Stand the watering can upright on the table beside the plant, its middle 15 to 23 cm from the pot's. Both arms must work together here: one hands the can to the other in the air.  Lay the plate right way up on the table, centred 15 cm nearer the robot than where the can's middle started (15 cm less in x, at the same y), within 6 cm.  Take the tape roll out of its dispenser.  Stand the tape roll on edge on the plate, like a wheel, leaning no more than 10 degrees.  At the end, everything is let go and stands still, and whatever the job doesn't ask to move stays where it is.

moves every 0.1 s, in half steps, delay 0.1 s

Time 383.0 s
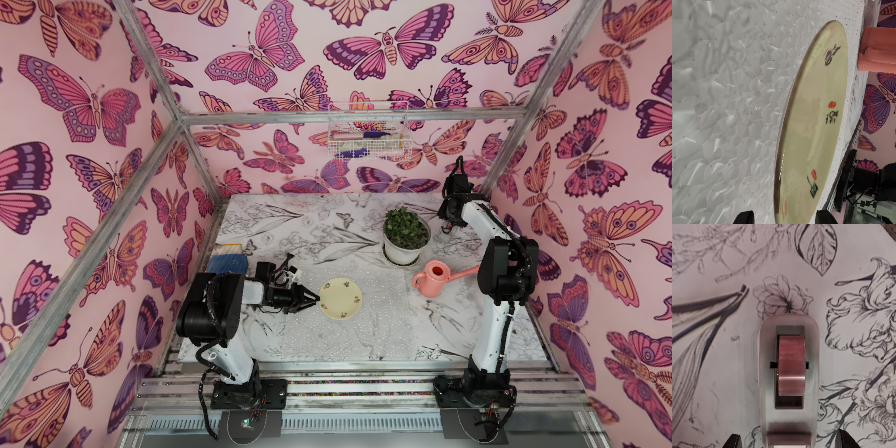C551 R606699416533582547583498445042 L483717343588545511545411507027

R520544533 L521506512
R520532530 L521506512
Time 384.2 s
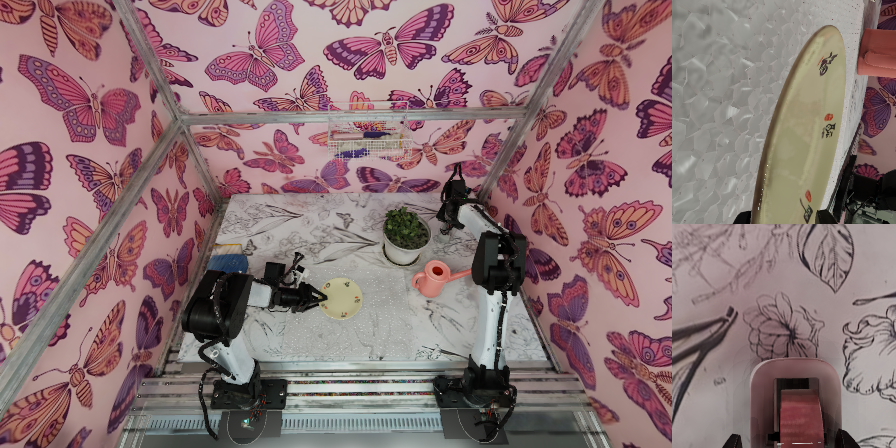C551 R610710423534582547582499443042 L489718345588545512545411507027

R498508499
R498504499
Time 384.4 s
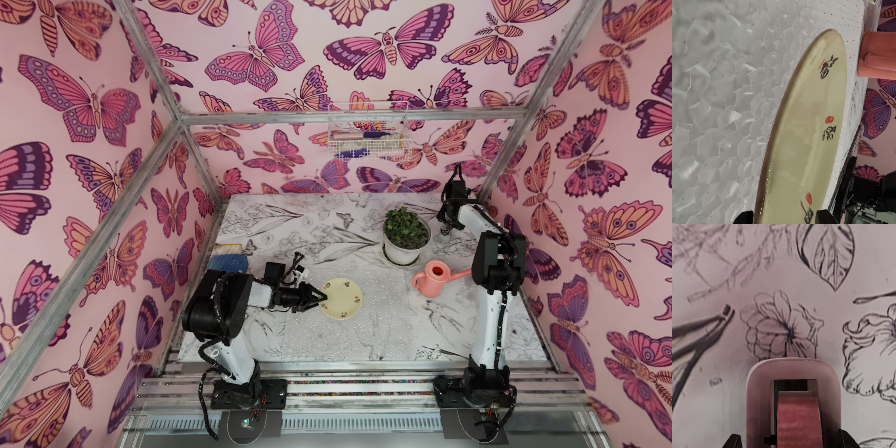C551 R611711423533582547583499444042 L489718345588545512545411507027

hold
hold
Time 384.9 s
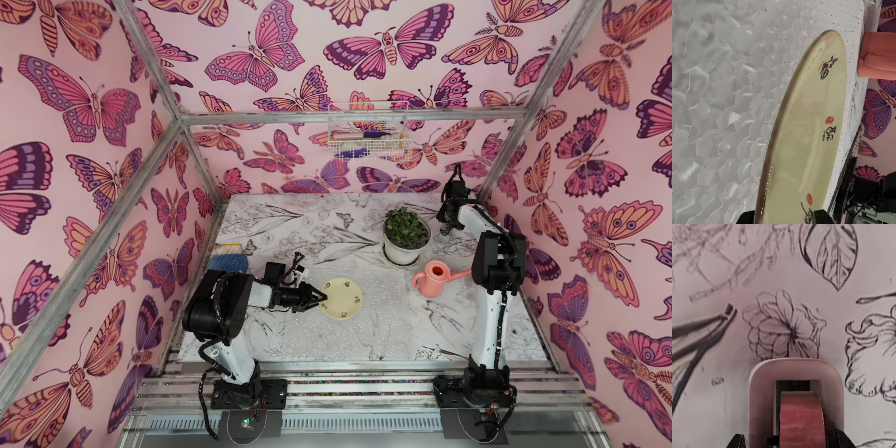C551 R610711423533582547583499444037 L489718345588546512545411507023

R504504493498500499466 L500500500500500500479
R501504491497500501483 L501500498500500500494
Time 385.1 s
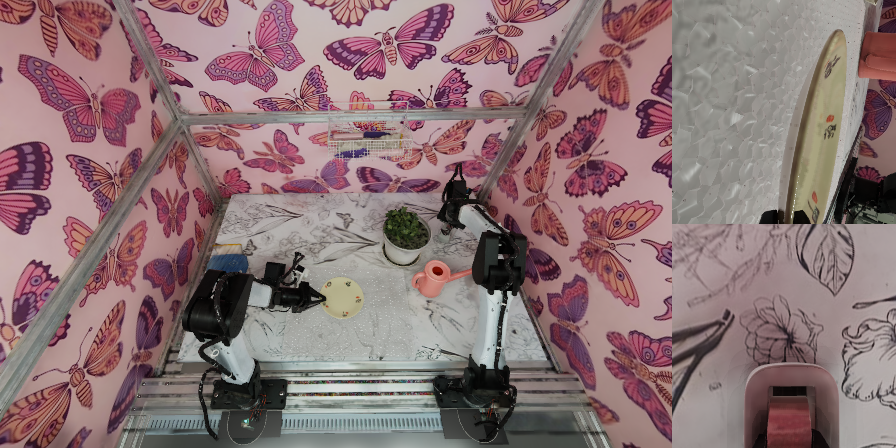C551 R611711423533582547583499444018 L489718345588546513545411507006

R500504493497500501483
R500504493497500501483
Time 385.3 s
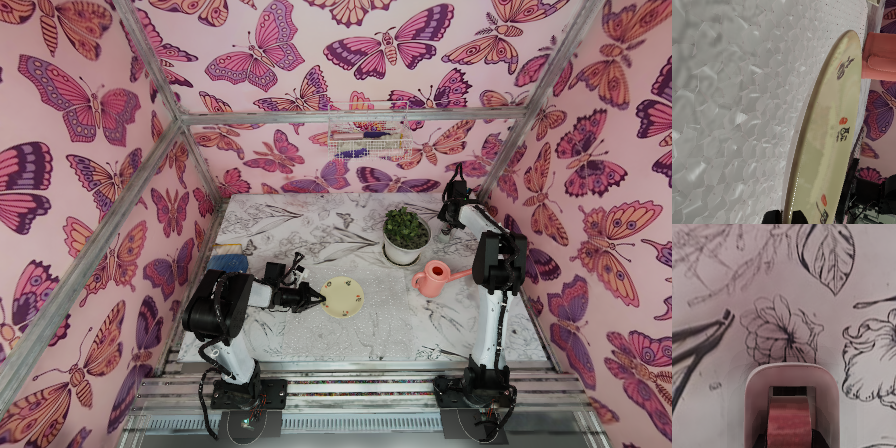C551 R611711423533582547583499444018 L489719345588546513546411508005

R500504493 L502496501
R500484493 L501472503
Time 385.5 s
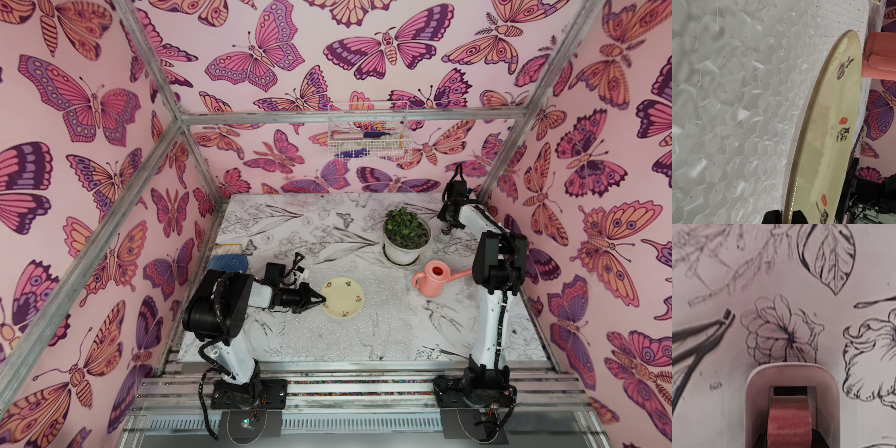C551 R611711423532582547583499444018 L489719345588546512546411508005

R500466493 L501448503
R501442491 L499398506501498498497
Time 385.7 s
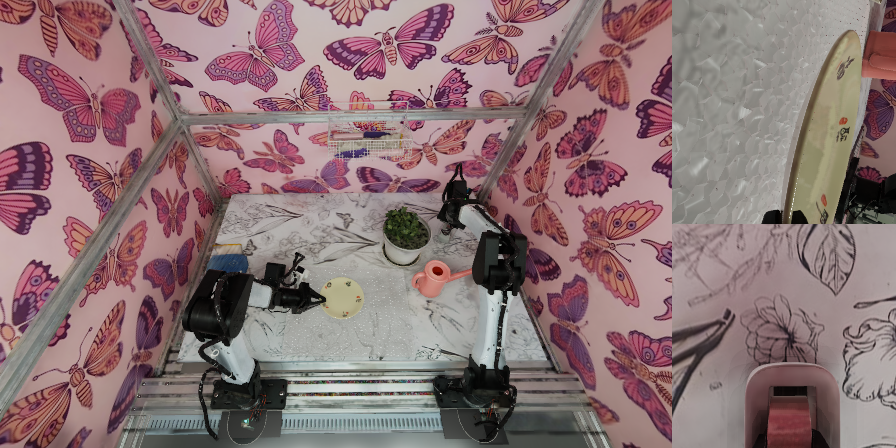C551 R611711423532582547583499444018 L488719344588547512546412509005

R500418493 L497354512504496498497
R498376492 L476368533504472498497
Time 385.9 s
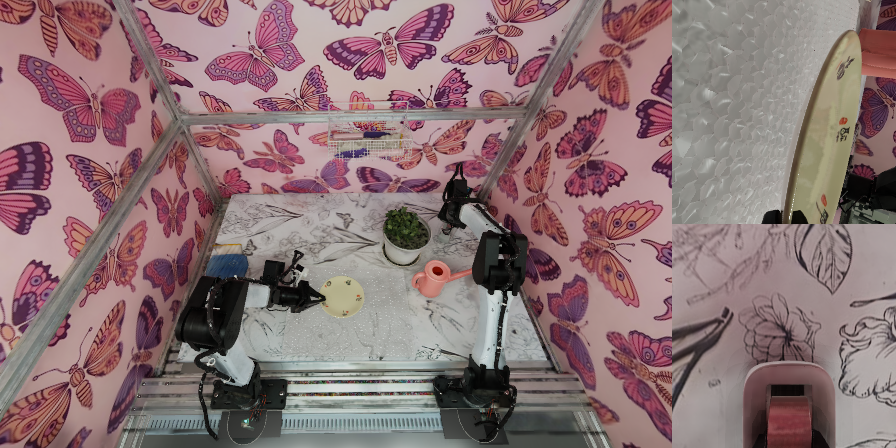C551 R611709423532583546583499444018 L489712345588546513546411508005

R495344488503498499490 L454406543498450499497
R483336450507488500490 L435466548488432500497
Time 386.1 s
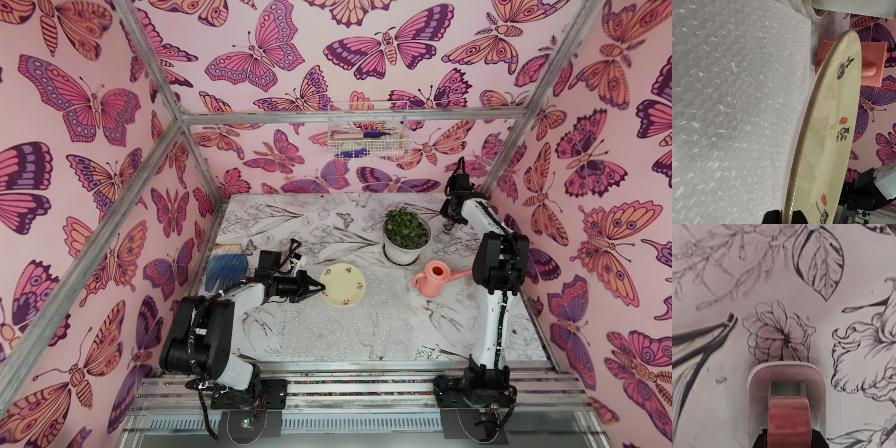C551 R611702423532583546583498444018 L488699347588544519544410506005

R469350406506478501490 L423498561488420500497
R457366368508470502490 L421500576495416501497
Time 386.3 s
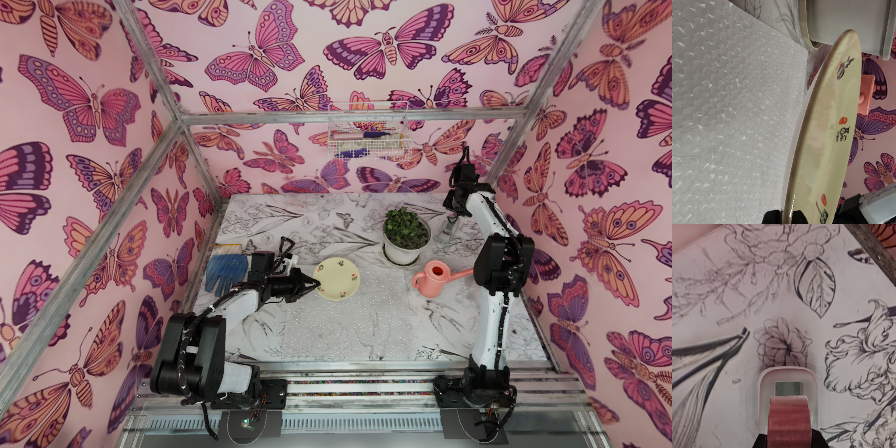C551 R611692421531582548584499446018 L483698349584546531542411517005

R449366369515464502490 L418488589504414500497
R445376375520462502490 L416476597511412502497
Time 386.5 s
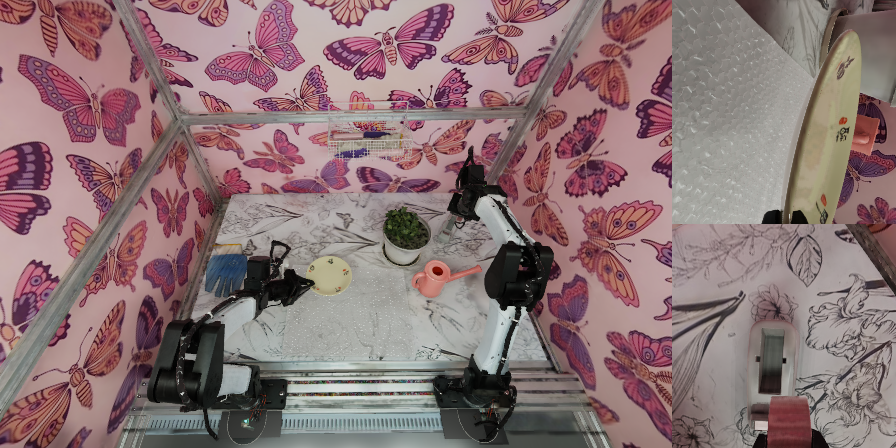C551 R608683408527583549588500452018 L479701352576549543539413530005

R440384384522458501490 L410472598515408502497
R425398391524456502490 L407470596515408502497
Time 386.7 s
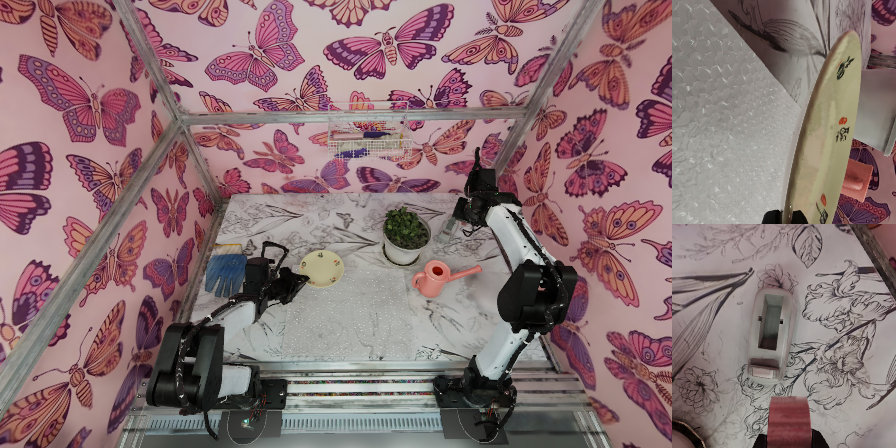C551 R605675397522581554592502460018 L473702357565551556534414538005

R412406393523452504490 L405468595518406501497
R383420406523450504490 L406466593518408501497
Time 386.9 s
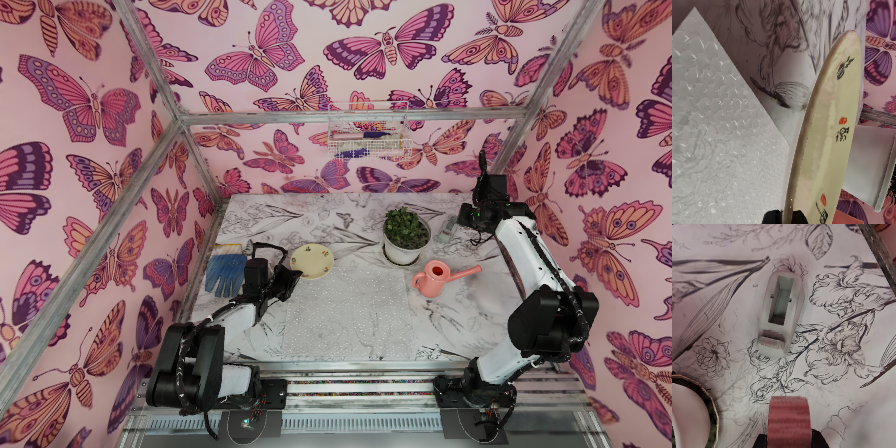C551 R600668387516579559595504469018 L467703363551552569527415544005

R367432415521448503490 L405474588515406502497
R349456430519448504490 L401474586513406501497
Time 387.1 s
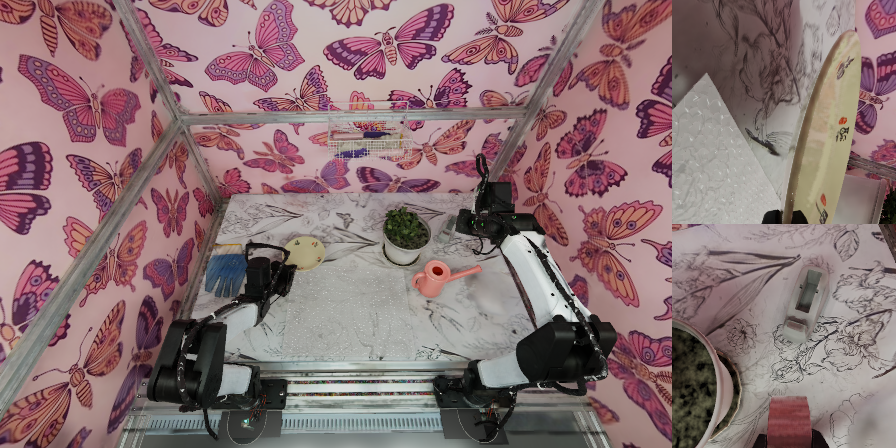C551 R592662379508575565598506481018 L462703368536552578519415549005

R344470441517450503490 L397464588517404503497
R343480455517454503490 L407484584521414503497
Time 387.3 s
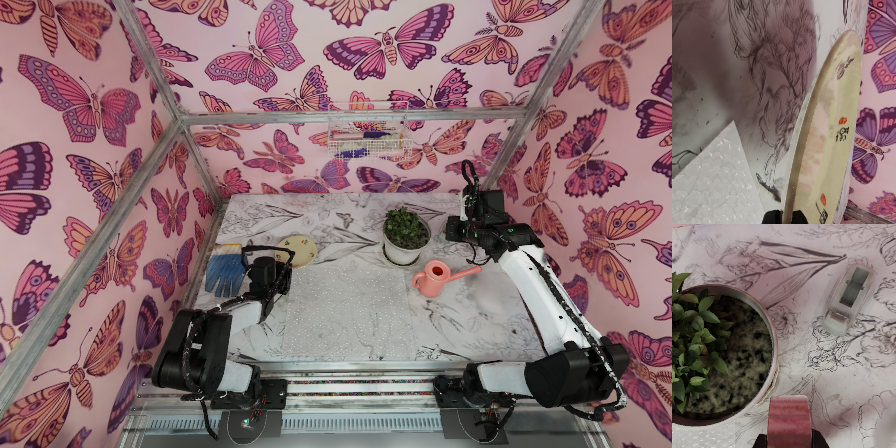C551 R579659373497573568600507497018 L457706372519555582510416554005

R343480464520458505490 L417514574521424503497
R345484476524462507490 L437542549520446502497
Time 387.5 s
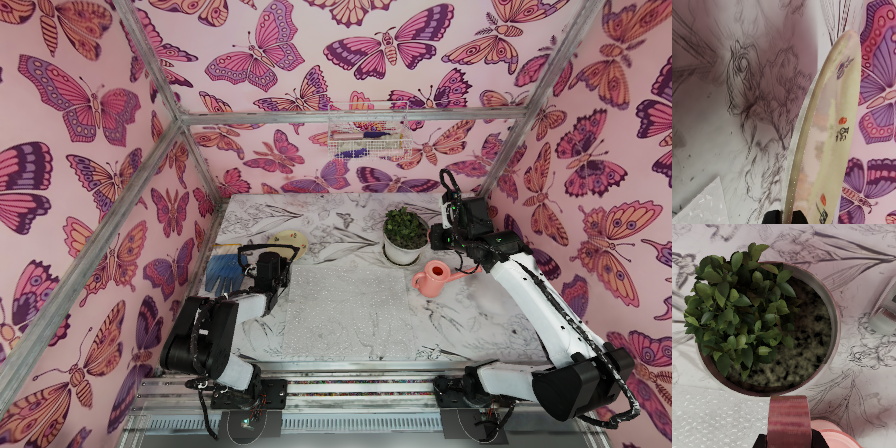C551 R565660369487572568599507512018 L452708378502554584501416554005

R349486486525466508490 L457544535521464500497
R351494501524468510490 L472514532528478500497
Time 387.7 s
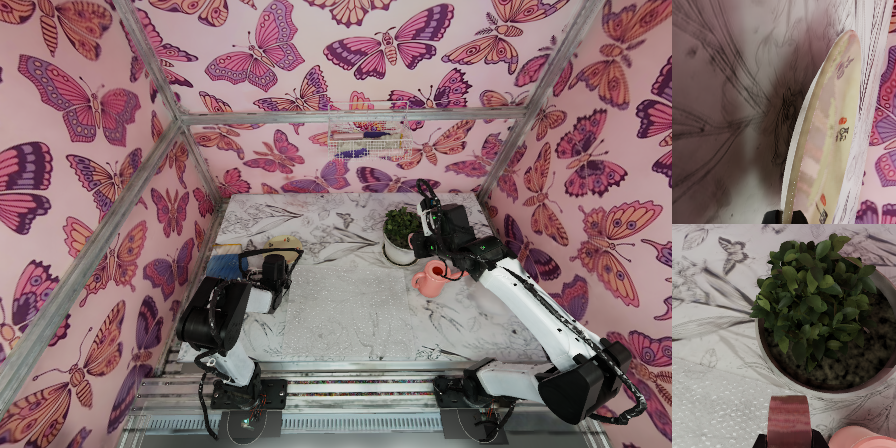C551 R551662365477570567596506526018 L448717379492556582496417556005

R349504513523470511490 L480504526525484501497
R348522527522472510490 L484508516518488501497
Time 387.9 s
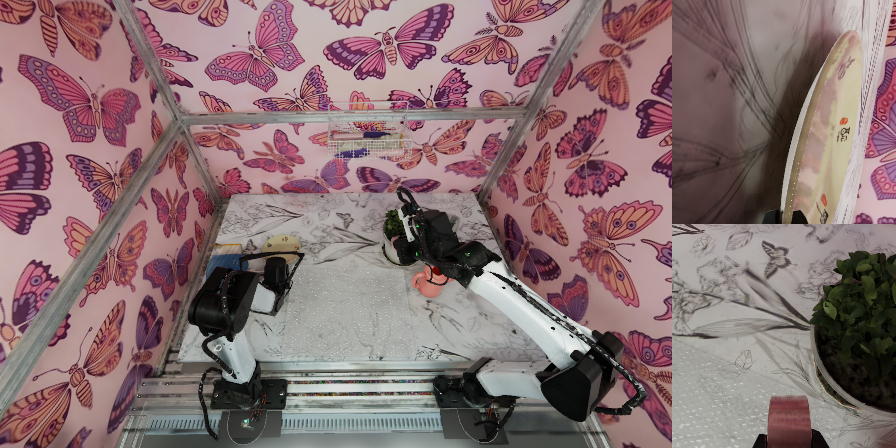C551 R539663364469567567593506536018 L447720381489552585494415552005

R347528531522472510490 L484516507511490502497
R349526537523472511490 L485512503507490504497
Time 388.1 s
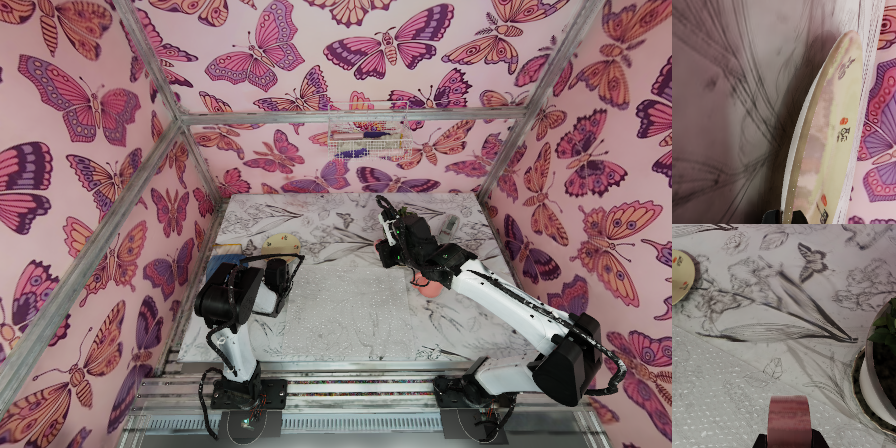C551 R527669365463566565589506545018 L447721383489549587493413548005

R347524540525470512490 L485510498502492504497
R342520540526470515490 L487510495498492503497
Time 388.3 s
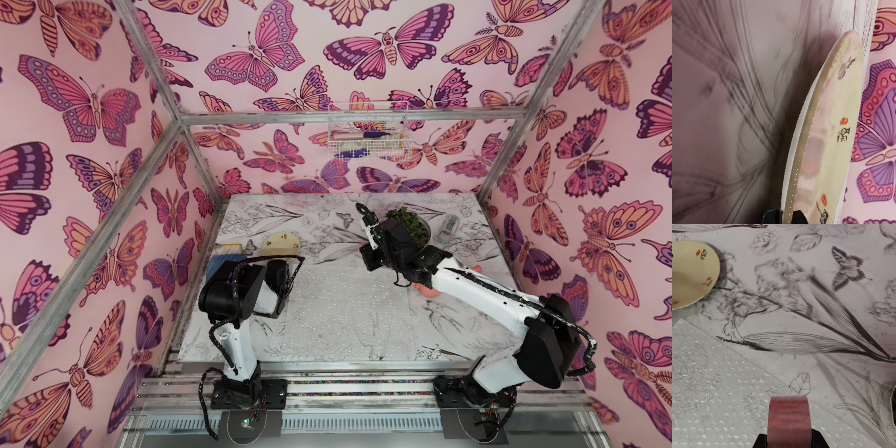C551 R516675367458565563586505551018 L447721384488546588492411546005

R335512540525468517490 L487512495498492503497
R331498540527466521490 L487512495498492503497
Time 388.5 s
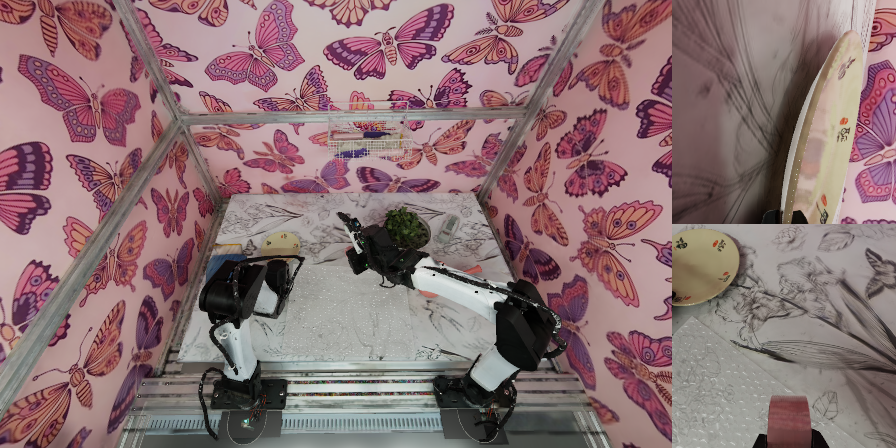C551 R506684369455565561582503558018 L447721384488546588492411545005

R329490539527464521490 L488512493498494503497
R344488534526466520490 L488512493496494502497
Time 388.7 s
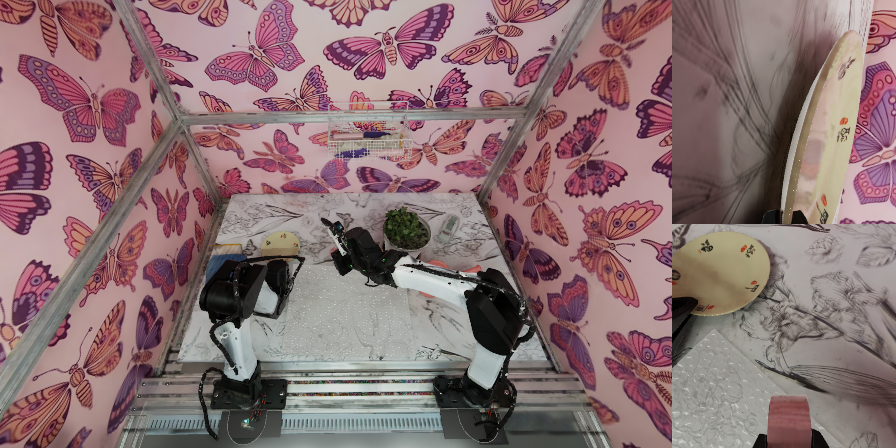C551 R494688372449562559576502564018 L446721384487545588492411544005

R358490528522468518490 L489514491494496503497
R389484519519474516490 L491514492494496503497
